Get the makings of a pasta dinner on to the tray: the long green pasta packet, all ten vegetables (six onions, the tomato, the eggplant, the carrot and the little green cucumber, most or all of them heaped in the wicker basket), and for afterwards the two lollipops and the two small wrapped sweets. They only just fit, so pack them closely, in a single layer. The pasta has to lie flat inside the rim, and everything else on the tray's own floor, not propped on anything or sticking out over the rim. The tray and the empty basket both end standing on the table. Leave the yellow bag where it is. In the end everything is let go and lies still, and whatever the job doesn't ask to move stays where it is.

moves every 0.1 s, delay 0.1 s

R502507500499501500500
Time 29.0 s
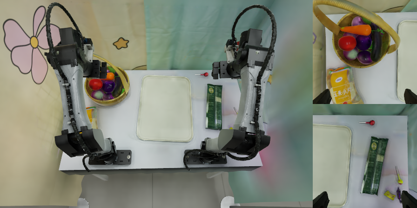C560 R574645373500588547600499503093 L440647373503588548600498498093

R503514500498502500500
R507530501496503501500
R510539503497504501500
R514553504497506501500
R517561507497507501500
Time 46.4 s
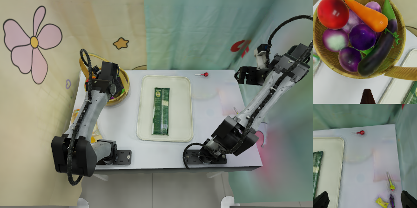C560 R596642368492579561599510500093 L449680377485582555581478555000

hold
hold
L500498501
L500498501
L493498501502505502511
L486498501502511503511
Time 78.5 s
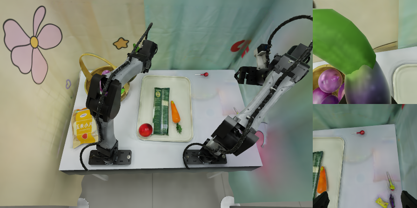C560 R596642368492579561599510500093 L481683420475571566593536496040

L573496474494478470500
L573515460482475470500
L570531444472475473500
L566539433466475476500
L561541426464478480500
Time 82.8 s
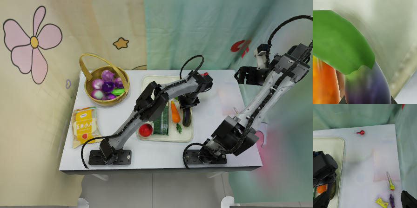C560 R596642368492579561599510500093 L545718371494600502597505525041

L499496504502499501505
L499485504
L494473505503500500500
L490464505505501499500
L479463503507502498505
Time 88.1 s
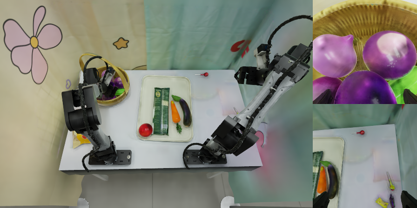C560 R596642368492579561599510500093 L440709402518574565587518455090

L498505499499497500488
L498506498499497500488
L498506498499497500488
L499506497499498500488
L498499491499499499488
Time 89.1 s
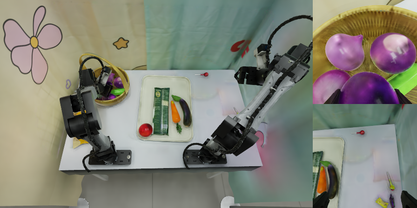C560 R596642368492579561599510500093 L436703399518568571590517460066

L500448476517506480494
L508447471516507479504
L523450462506507485500
L534457453497506489500
L554475444482504496500
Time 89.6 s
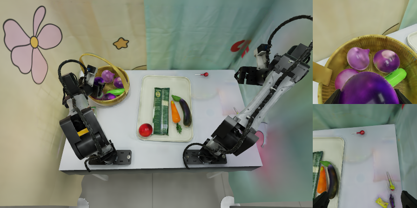C560 R596642368492579561599510500093 L433684390529551581592508462066

L564489440471502501500
L570509445466500505500
L562527449465495508500
L552539457470490509500
L544538465477486510500
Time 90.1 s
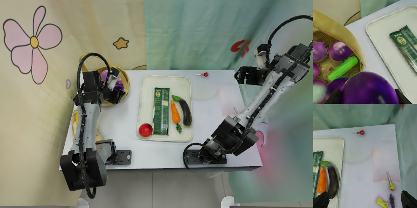C560 R596642368492579561599510500093 L462680372534571561587501450066

L540533472487484508500
L540530477495482506500
L538528483502482504500
L538525489509482501500
L524518498511483499500
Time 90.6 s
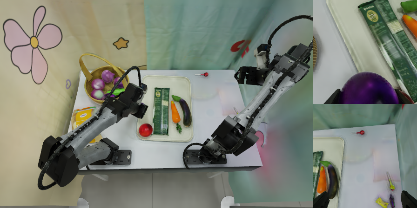C560 R596642368492579561599510500093 L487695358525584549587502452066

L514512505511484497500
L502501511510486496500
L498496511508490497500
L497494508505494498500
L496495505504496500500
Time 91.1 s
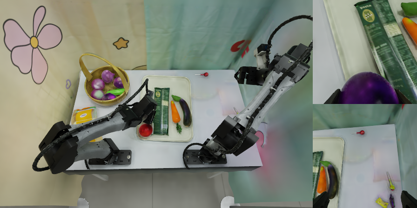C560 R596642368492579561599510500093 L493701357520580557593504462066

L496496503503497501500
L496497503502498501500
L497498502
L498498501
L499498500
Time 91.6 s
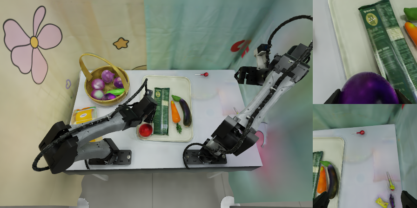C560 R596642368492579561599510500093 L493700358518578559594505465066

hold
hold
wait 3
L500506501498501501500
L500513503497502502500
L501525502497502502500
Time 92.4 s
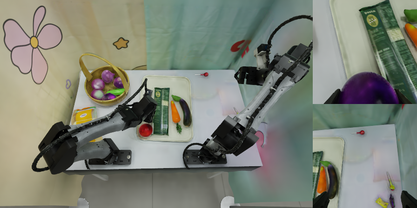C560 R596642368492579561599510500093 L492700358518578560594505465066

L502536501497502501500
L503536500
L505528502
L507513505502502496500
L507505505502501496500
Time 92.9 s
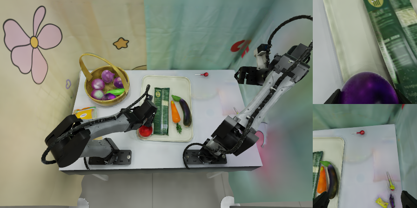C560 R596642368492579561599510500093 L491712357515581557593508464066

L505501504501501497514
L504500502500501498509
L502491500499501499505
L502481500
L498466503499502497500
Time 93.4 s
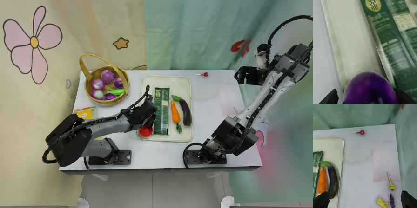C560 R596642368492579561599510500093 L492711358517580558593507464076

L494456507499502495500
L478461512497505493500
L466469515496508493500
L457482515498513493508
L461487513501519493508
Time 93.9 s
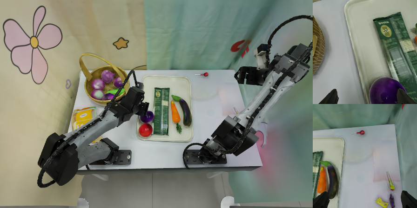C560 R596642368492579561599510500093 L482695366521576561595499469077

L466490512507522492509
L470492511511524492505
L470494513515524490500
L468494517519523488500
L466498528519520486500
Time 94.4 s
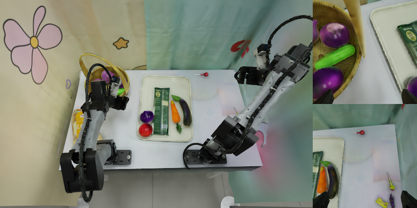C560 R596642368492579561599510500093 L458692373531569565593493463087

L466503537517518484500
L478504547512517490500
L485499557511515498500
L500498558510515511500
L511507555506515519500
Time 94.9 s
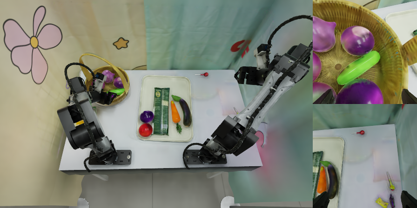C560 R596642368492579561599510500093 L443701387546563563587483454087

L515514541503511517500
L510517531502506514500
L502511518502502508500
L499504512502501504500
L499498509503502502500
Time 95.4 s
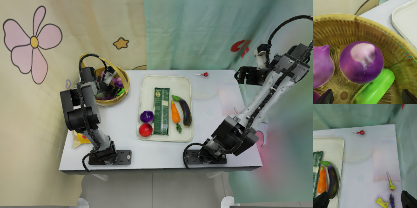C560 R596642368492579561599510500093 L447706399541570559583498444087

L501497508503503500500
L503498507502503500500
L503498506502503499500
L504498505502502499500
L504499502
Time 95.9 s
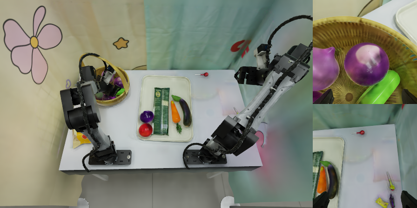C560 R596642368492579561599510500093 L446706401539570560583501444087

L504499501
L503500500
L502500499
hold
hold
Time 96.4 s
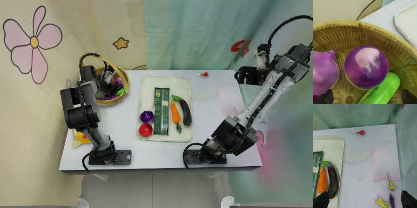C560 R596642368492579561599510500093 L447706401541569560582501443087

hold
hold
hold
L502502502503496499500
L505503505507491498500
L508509511507490497500
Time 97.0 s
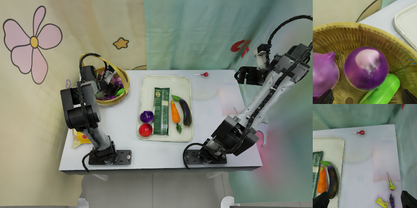C560 R596642368492579561599510500093 L448706402541567561582501443087

L508510518507489498500
L506512524506491500500
L505519524503493500500
L501517521501494500500
L499511519501494501500
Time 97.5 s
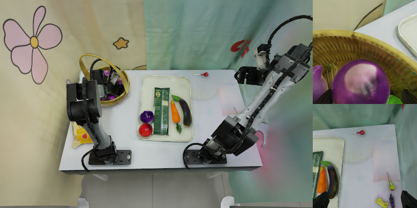C560 R596642368492579561599510500093 L453712408539562568586502448087

L500505512501496500500
L499501508501497500500
L498500505501497500494
L498500504500497500494
L498500504500498500488
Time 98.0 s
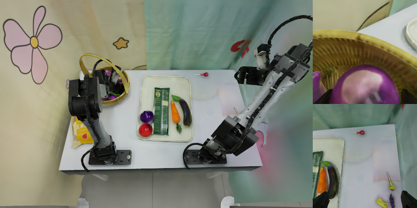C560 R596642368492579561599510500093 L454714411538562569587503450084

L498501503500498501488
L497492500500497499488
L496483497500497498488
L494469491501495487488
L491456485502492476494
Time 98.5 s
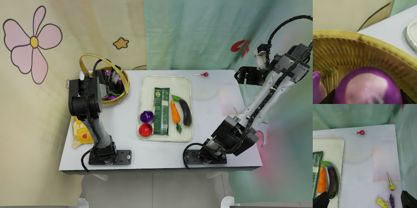C560 R596642368492579561599510500093 L454713411538562569588500452074

L489448477501491463494
L489450468499490453494
L489450456496493450504
L490446447494496451500
L494449443493500463500
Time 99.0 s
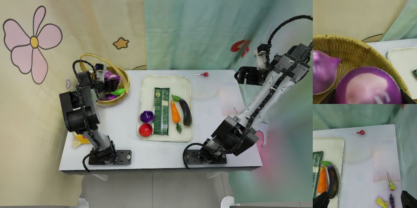C560 R596642368492579561599510500093 L446696402549542576586461466074

L502458440491503474500
L515475437488507486500
L522485437485508495500
L535492439485509506500
L546497440485510513500
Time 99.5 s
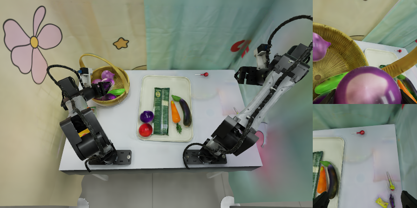C560 R596642368492579561599510500093 L444680383557538573576441471074

L556511451485509519500
L560524463484508523500
L554536479485504523500
L543541492486497522500
L537540508490491523500
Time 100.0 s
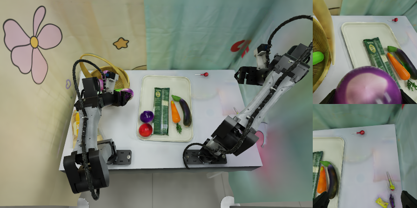C560 R596642368492579561599510500093 L471681368558559556581458460074

L536536520496489524500
L534534527500486523500
L530529532504485521500
L517517531508485515500
L508504530511487508500
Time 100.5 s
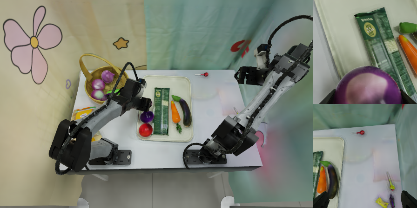C560 R596642368492579561599510500093 L492701369538581545590479462075

L499494524511489503500
L496491517508492501500
L496491511506495501500
L497493507504496501500
L497493506503497501500
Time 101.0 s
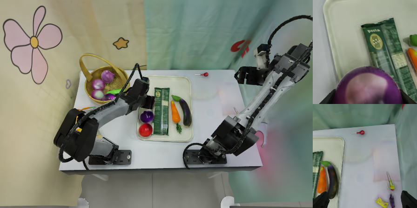C560 R596642368492579561599510500093 L494702374530579553594486468075

L497494505503498501500
L498494504503498500500
L498496502
L498497501
L499498500
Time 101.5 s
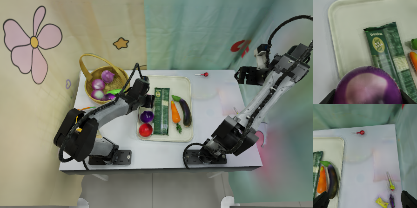C560 R596642368492579561599510500093 L493701376528578556595487470075

L500498500
hold
hold
hold
hold
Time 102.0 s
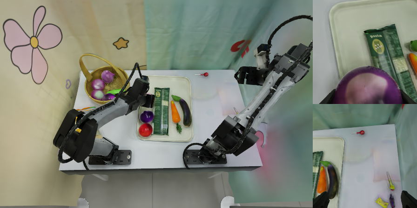C560 R596642368492579561599510500093 L493700376528577557595487470075

hold
L499508501502500504500
L499513503505500508500
L499527502504501508500
L498541500502501507500
L496542500500500505500
L498534501501501503500
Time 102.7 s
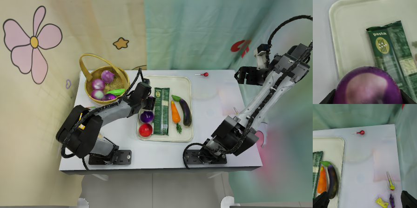C560 R596642368492579561599510500093 L493708376524577559595493471075

L502517504
L503509504503502501500
L501504502502501501514
L499505499500501502509
L497498496498501503505
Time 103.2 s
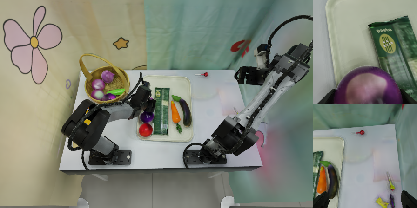C560 R596642368492579561599510500093 L493712378524575561595493471082

L497489495498501503500
L491473494
L487458495500500501500
L468455491502498499500
L451460486502496498500
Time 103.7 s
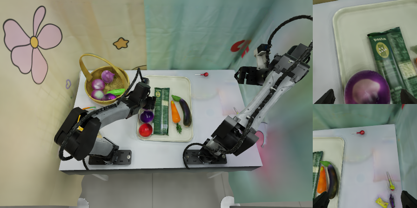C560 R596642368492579561599510500093 L492700378526572565595492471084

L435476484503497499505
L432491483504499499505
L436510487503503501505
L446517493504507500500
L451519507505510500500
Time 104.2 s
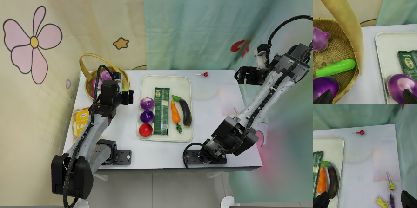C560 R596642368492579561599510500093 L462686377518560578598489486089

L453519519508512499500
L458518537507512502500
L464517548507512505500
L474511559509512515500
L476501567512511524500
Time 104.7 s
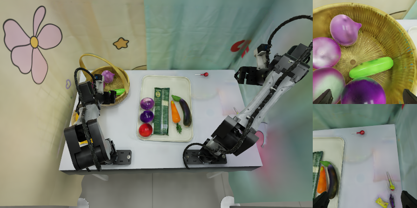C560 R596642368492579561599510500093 L440700386519563576598488486090

L481497563513511534500
L486502555510510541500
L492506540507508535500
L491508531505505526500
L491504519503502516500
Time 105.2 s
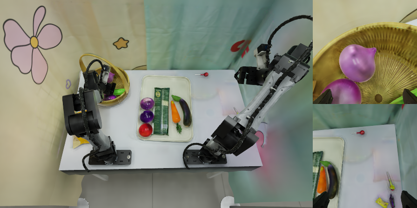C560 R596642368492579561599510500093 L436704406507560580593524474090

L494500512502501509500
L498498507502501505500
L500500506501502503500
L501501505501502502500
L502502504
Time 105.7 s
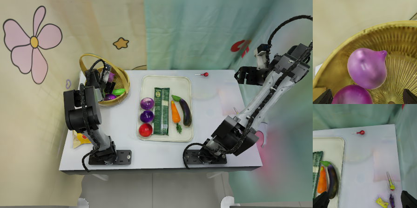C560 R596642368492579561599510500093 L433704409501558581591534475090

L502502503
L502502502
L501502501
hold
hold
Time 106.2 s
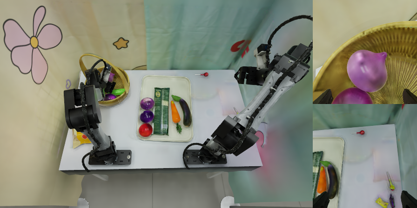C560 R596642368492579561599510500093 L433704410501558582590535474090

hold
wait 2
L501506507499499500500
L500513514499498500500
L499519524
L497522529500497500500
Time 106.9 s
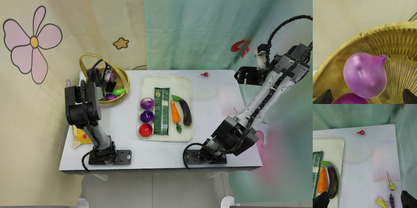C560 R596642368492579561599510500093 L434707413502559581589535472090

L495516527501496500500
L495510523502496500500
L496504513502497500500
L497507504
L498506498498497500494
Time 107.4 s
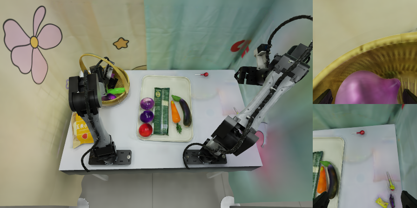C560 R596642368492579561599510500093 L434712423501557582589536474090

L498506497498497500494
L498507497498497499488
L498507497498498499488
L498506497498498499488
L498504497499498500488
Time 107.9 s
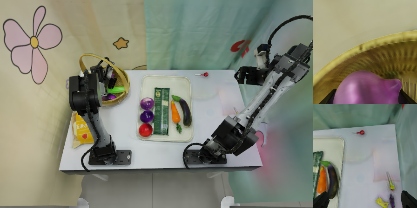C560 R596642368492579561599510500093 L434713423500557582590536474073

L499497496499499499488
L500490495499499499488
L503486493500499497488
L504483491501499494488
L508480491503498490494
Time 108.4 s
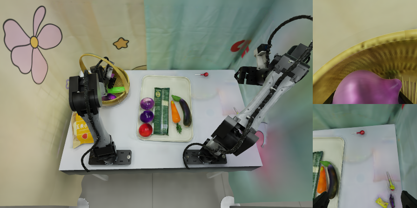C560 R596642368492579561599510500093 L433713422499558581591535476068

L512480490504498486494
L517478489506497479494
L521475488508497474504
L525469486510497467500
L527463485511496461500
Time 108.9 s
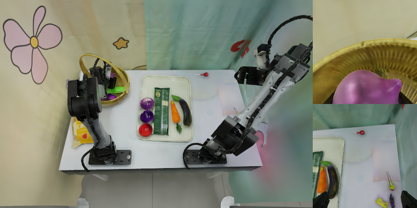C560 R596642368492579561599510500093 L437709418506556583597516483068

L525458479510496458500
L521456474509497457500
L514455462505498459500
L506456453500499461500
L504460447495502471500
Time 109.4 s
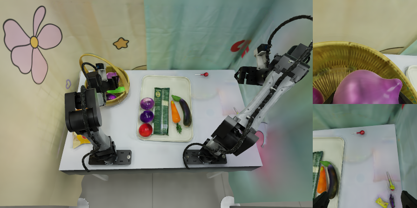C560 R596642368492579561599510500093 L444696407523542588595469491068

L507469444490505478500
L513481443485508487500
L516490442480509493500
L521491443478511500500
L524487442478513506500
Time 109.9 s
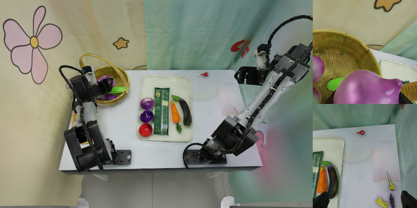C560 R596642368492579561599510500093 L443681389531545584587451494068

L534494443478514511500
L540503445477515514500
L548512455478515516500
L546514465480513517500
L544515481485509519500
